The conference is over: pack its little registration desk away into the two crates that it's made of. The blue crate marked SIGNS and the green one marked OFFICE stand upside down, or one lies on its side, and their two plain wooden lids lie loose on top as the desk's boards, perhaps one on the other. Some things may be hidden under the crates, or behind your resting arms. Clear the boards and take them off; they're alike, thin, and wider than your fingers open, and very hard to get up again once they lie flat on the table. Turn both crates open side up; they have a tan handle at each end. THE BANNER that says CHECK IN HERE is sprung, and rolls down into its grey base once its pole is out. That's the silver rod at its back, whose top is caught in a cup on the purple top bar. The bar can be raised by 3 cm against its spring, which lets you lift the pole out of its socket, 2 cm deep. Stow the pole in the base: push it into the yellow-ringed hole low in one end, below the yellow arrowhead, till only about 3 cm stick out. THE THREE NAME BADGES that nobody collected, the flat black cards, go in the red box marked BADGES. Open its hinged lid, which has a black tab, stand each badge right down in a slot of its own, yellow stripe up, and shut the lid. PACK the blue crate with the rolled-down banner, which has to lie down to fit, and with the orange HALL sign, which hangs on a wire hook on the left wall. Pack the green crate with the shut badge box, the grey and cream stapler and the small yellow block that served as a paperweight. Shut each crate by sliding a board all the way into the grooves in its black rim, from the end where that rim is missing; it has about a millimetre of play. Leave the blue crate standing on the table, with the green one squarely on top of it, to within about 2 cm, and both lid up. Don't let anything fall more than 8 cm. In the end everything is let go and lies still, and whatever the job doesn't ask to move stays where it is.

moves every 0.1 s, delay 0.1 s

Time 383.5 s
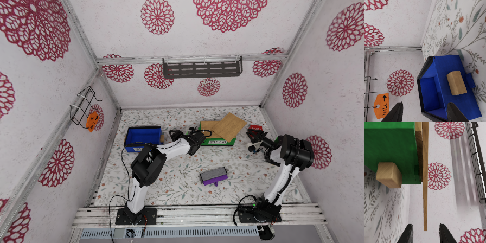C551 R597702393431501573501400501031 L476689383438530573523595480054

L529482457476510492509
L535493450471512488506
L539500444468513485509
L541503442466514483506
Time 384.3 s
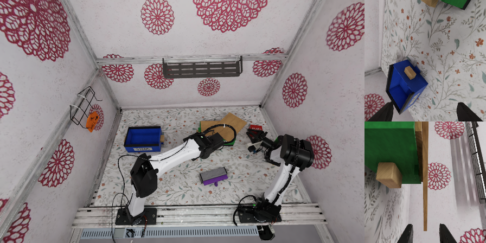C551 R597702393431501573501400501031 L506683354478580556538560430076

L547506438465516482509
L548508437465517483506
L546514442466517485510
L544522447468516488507
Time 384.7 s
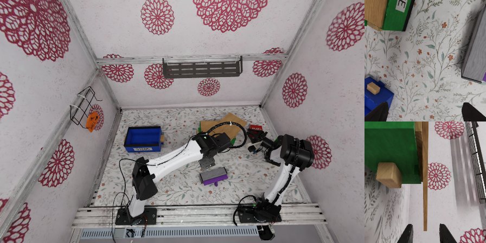C551 R597702393431501573501400501031 L521681337504595531536527411088

L533540459472512496500
L525552469477509501500
L517565481483506506500
L509574489486504511500
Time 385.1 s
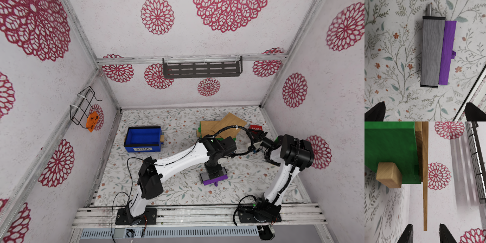C551 R597702393431501573501400501031 L529693327508599508529505405091

L504556494491503509500
L503535497494503506500
L501514497497503502500
L501505497498503500500
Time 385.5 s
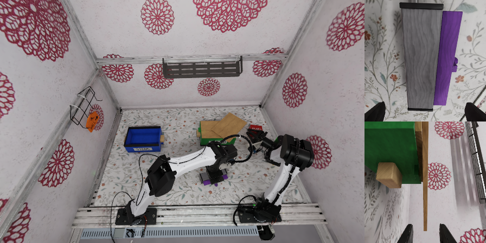C551 R597702393431501573501400501031 L530706326501600501529501404091

L500505498498503501500
L499505497498503501500
L498505497498502502500
L498505497498502502500
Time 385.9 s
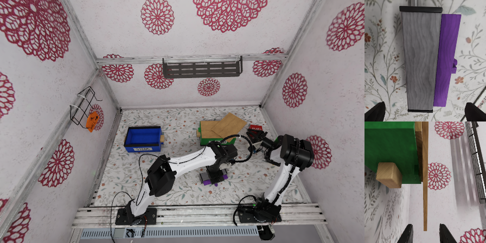C551 R597702393431501573501400501031 L531706326502600501528501404091

L498505497498502502500
L498505497498502502500
L498505497498502502500
L498505497498502502500
L498505497498502501500
L499505497498502501500
L498505497498502501500
L498505497498502502500
L497505497498502502500
L497505498498502502500
L498505498498502502500
L498505498498502502500
L498505498
L498505498
L498505498
L498505498
L498505499
L498504499
L499502499
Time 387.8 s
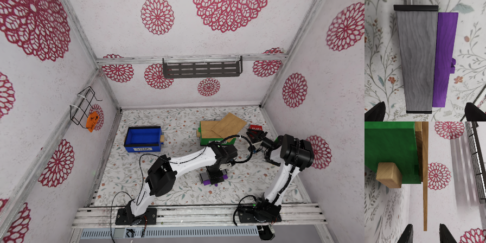C551 R597702393431501573501400501031 L531707326501600500527500404091

L499501500
L499501500
L500514500
L499538500
L498551499
L499541499
L506520503
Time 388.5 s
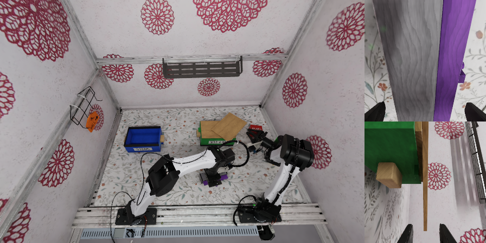C551 R597702393431501573501400501031 L528719324497600498527499404091

L509504504501500496500
L506501502501500497500
L502501501
hold
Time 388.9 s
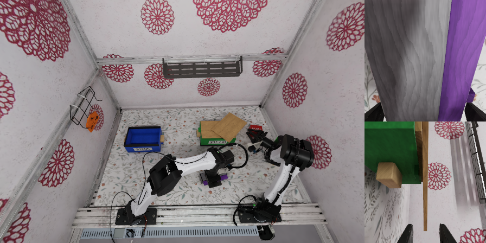C551 R597702393431501573501400501031 L530720325500600499527499404091

hold
hold
hold
hold
L499501500500500500460
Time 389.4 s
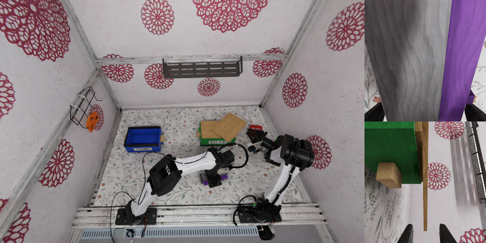C551 R597702393431501573501400501031 L530720325500600499527499404091

L499501499500500500460
L499500499500500500460
L499500500500500500460
L499500500500500500460
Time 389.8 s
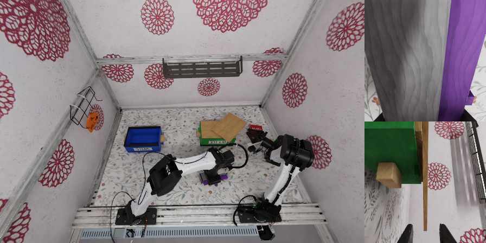C551 R597702393431501573501400501031 L530720325500600499526499404063

L499500500500500500460
L499484499
L499468499
L499445499502500496490
L501425501504500492490
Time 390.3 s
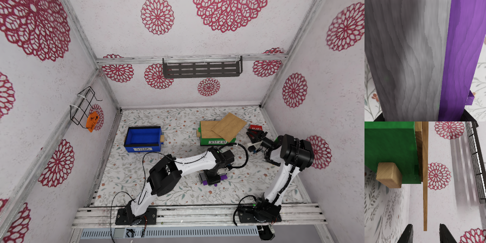C551 R597702393431501573501400501031 L529717324498600498526498404063

L502414504506499487490
L500403505507497485490
L495410511507491485490
L490422519506485486490
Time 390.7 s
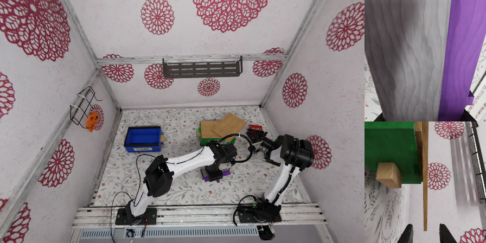C551 R597702393431501573501400501031 L530697325507600501527500404063

L480445531504474490490
L475460540502466493490
L472470546501460493490
L472472549502457492490
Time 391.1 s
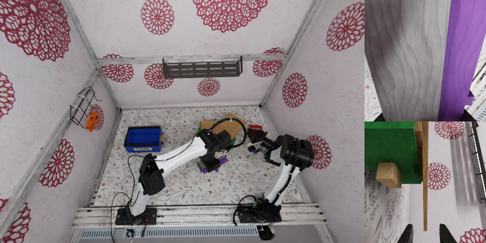C551 R597702393431501573501400501031 L523689335510599503552497415063

L471475549503456492490
L470475549503455492490
L469475548503455492490
L467475548504454492490
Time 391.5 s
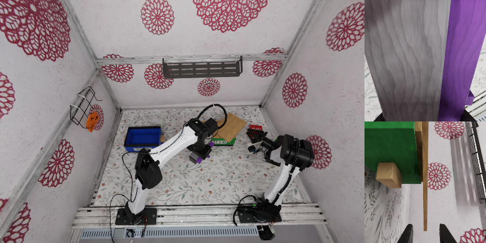C551 R597702393431501573501400501031 L513688349509599505583495445063

L464478547504454493490
L462480545503454493490
L460481544503455493490
L459482543504455494490
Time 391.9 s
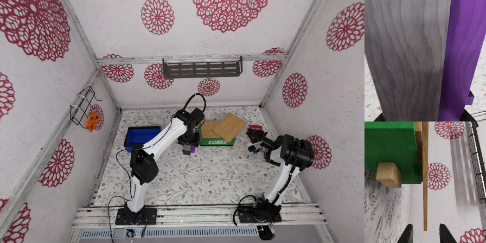C551 R597702393431501573501400501031 L501687362510599507599491487063

L457484541503455494490
L456485539503455494490
L454486537503454495490
L452487535502454495490
